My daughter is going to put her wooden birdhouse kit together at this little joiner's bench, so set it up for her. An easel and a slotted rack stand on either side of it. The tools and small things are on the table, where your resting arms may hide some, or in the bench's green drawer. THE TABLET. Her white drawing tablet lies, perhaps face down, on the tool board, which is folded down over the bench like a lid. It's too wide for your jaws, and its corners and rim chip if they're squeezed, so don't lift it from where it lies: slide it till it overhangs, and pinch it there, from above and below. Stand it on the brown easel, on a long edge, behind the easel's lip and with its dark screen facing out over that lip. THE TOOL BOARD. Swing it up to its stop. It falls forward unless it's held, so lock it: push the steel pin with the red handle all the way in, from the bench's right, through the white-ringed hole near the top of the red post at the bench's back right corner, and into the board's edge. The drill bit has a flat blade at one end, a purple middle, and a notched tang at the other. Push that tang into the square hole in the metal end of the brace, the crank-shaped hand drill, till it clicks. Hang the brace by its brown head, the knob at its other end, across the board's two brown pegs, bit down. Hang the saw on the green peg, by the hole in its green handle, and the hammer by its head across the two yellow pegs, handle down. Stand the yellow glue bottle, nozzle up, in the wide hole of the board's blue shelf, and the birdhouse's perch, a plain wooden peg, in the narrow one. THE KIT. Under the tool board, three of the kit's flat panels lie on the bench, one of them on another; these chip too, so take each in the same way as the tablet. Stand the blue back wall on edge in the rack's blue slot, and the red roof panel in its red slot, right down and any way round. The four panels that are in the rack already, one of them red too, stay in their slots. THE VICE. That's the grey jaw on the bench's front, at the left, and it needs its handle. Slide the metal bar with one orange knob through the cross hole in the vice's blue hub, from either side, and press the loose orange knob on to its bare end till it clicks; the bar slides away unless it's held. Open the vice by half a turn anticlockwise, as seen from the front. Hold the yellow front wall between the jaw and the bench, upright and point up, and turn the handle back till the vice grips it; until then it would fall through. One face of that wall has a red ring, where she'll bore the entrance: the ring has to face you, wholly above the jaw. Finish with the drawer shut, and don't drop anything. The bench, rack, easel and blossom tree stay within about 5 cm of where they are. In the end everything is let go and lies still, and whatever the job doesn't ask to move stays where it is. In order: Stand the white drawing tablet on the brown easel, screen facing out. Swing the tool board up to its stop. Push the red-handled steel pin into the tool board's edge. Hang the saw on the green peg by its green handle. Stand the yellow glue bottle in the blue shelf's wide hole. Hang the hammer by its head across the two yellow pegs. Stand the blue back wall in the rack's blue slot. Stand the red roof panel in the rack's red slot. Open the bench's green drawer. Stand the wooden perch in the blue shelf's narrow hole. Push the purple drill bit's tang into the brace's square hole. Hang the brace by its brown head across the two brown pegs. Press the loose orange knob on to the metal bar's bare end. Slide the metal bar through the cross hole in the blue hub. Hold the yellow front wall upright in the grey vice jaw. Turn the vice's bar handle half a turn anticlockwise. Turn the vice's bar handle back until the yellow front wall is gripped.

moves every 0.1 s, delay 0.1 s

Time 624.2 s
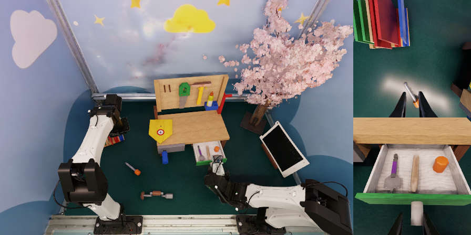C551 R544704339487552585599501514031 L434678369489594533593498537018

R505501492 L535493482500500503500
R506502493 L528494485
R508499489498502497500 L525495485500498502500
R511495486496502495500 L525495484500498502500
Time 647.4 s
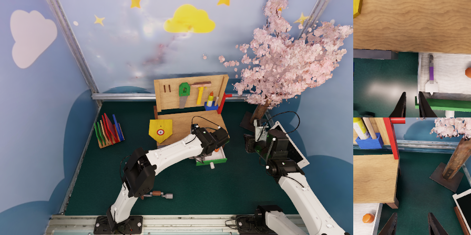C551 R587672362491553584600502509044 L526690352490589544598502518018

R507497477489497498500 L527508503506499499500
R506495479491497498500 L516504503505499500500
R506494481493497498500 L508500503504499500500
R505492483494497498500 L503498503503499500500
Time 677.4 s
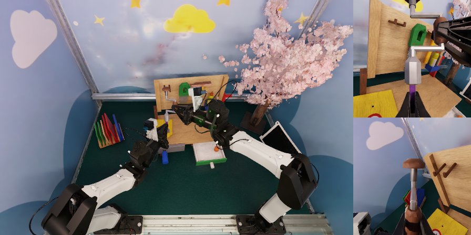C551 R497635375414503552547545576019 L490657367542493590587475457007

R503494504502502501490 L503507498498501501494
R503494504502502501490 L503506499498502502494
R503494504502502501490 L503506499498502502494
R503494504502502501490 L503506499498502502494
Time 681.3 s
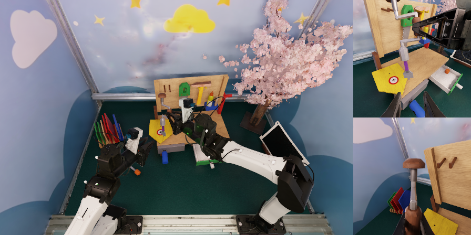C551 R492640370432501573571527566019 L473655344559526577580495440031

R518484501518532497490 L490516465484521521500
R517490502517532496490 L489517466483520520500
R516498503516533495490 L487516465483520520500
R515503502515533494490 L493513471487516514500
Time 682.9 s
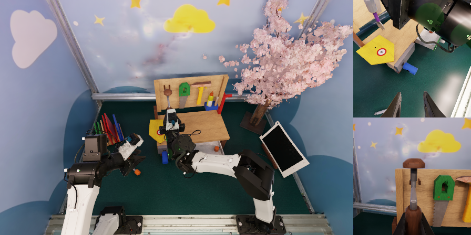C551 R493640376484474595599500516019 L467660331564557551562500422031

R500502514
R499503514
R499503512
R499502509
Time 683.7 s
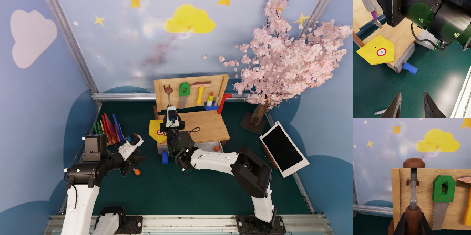C551 R493641379485474595599500515019 L467660331564557551562500422031

R500501505
R500502504
R500502502
hold
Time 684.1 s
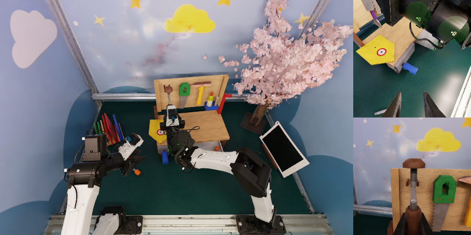C551 R493641381485474596599500515019 L467660331564557551562500422031

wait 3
R498500501
R497501503
R496503506
R498504508
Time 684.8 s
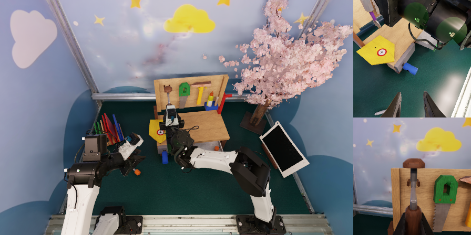C551 R492641381485474595599500515019 L467660331564557552562501422031

R499504508
R500503508
R500503508
R499502507
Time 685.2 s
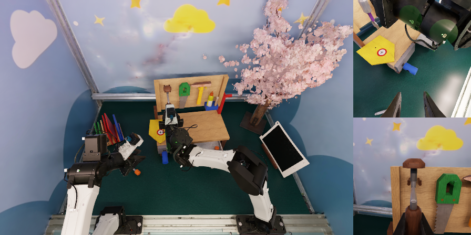C551 R492642384485474596599500515019 L467660331564557552562501422031

R500503508500501500490
R500503508
R500503505
R500502503
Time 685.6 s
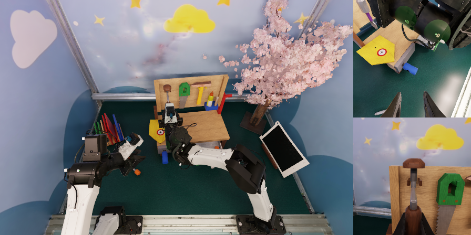C551 R492643386486474596599500514019 L467660331564557552562501422031

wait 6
R501501501
R500501502
R500502505
R499502507
R499502506
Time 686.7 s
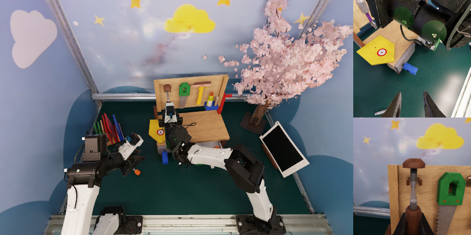C551 R492644387487474596599500514019 L467660331564557552562501422031

R499502506
R498502506
R498502506
R498502507
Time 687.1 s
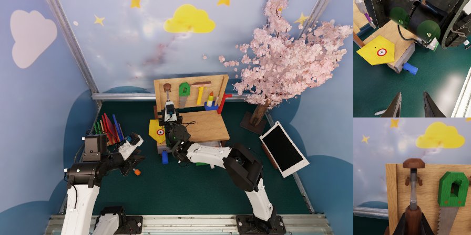C551 R491644390487474596599500514019 L467660331564557552562501422031

R499503508
R498502507
R498502507
R498503507
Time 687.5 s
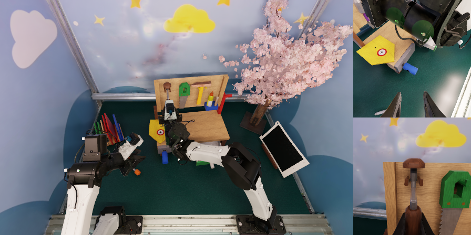C551 R491645392487474596599500514019 L467660331564557552562501422031

R498502506
R499504505
R499506505
R499505503
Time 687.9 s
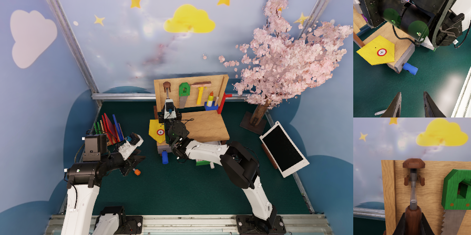C551 R491647394486474596599500514019 L467660331564557552562501422031

R499505502
R500505500
R500505499
R501506499
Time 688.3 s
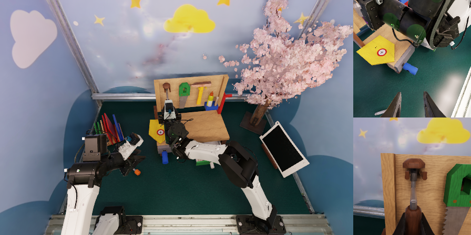C551 R490649395486475596599499514019 L467660331564557552562501422031

R501507499
R501508498
R501510498
R501511498
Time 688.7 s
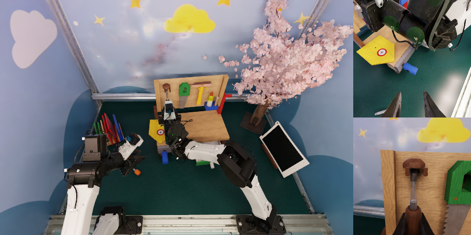C551 R490650395486475596599500514019 L467660331564557552562501422031

R501510498
R502510497
R502510498
R502510498
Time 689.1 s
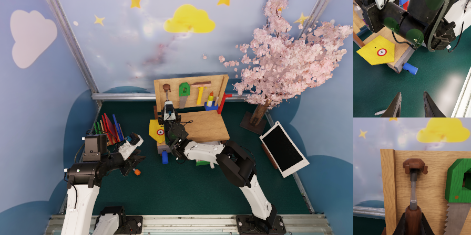C551 R490650395486474596599501514019 L467660331564557552562501422031

R502510498
R502510498
R502510498
R501509498
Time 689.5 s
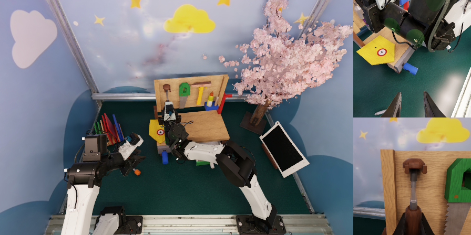C551 R490650395486473595599501515019 L467660331564557552562501422031

R501509499
R500509500
R500509501498501498490
R500508501498501497490
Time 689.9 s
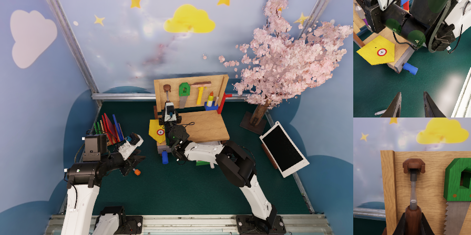C551 R490650394486472595599502515019 L467660331564557552562501422031

R500508501498501497490
R500500500500500500490
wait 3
R500500500500500500514
R500500500500500500505
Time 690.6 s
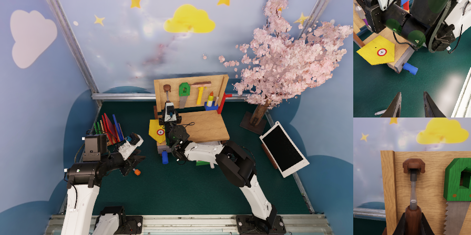C551 R490651394486472595599502516020 L467660331564557552562501422031

R500500500500500500515
R500496500501500501508
R501495498501500501507
R501496495
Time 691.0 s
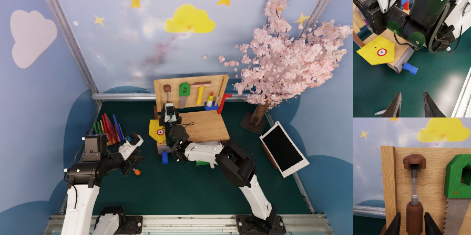C551 R490652394485473595599501515035 L467660331564557552562501422031

R501499485
R502501475
R507500465501500503500
R510492457502499504500
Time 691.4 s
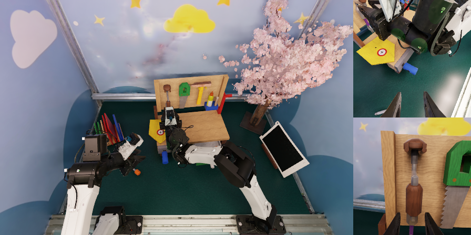C551 R491661390484478596599497515035 L467660331564557552562501422031

R521482456501500506493
R530472458501501509493
R531467466501502510500
R532473469499502510491
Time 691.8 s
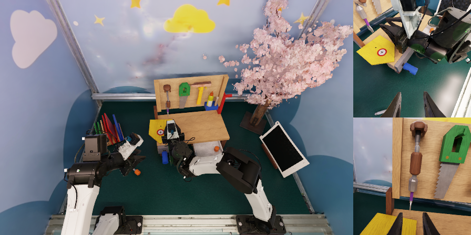C551 R496665378483483597598494516029 L467660331564557552562501422031

R533482469496502509491
R535491467493501507495
R524488477495501507500
R524490479495501506491
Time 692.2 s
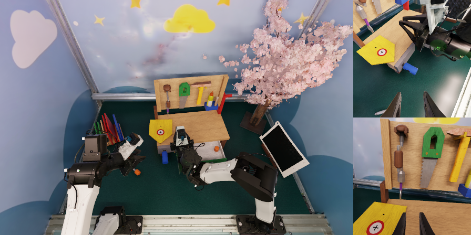C551 R506666368484490598599497515020 L467660331564557552562501422031

R526495478493501505491
R533503472490500503495
R524494479494500505500
R524495480493501505495 L514502501
